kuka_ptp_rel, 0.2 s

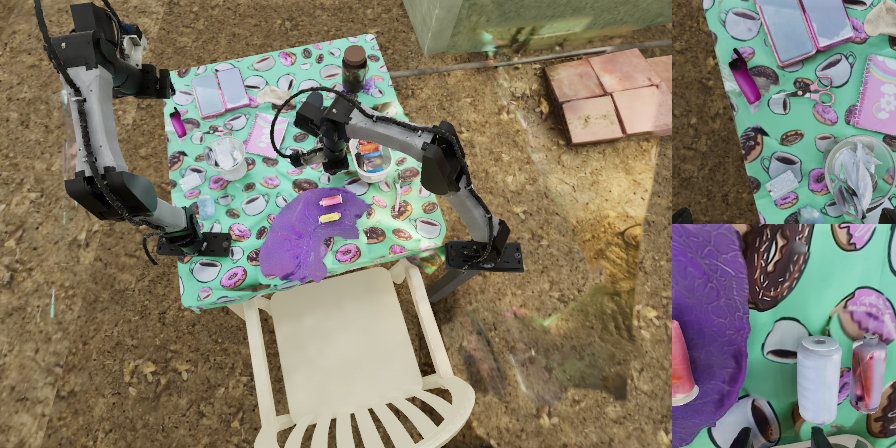R joints 63 136 126 -76 1 -40, 217 27 79, 5 6 -100, 97 23 6, 30. L joints 13 78 98 -84 6 10, 276 446 301, 45 -1 -89, 2 -100 2, 93. Camera -308 -5 997, 36 1 -93, 4 -100 0

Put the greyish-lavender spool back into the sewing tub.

R: PTP_REL {A1 -1.93, A2 1.09, A3 1.54, A4 1.05, A5 0.01, A6 -2.05}
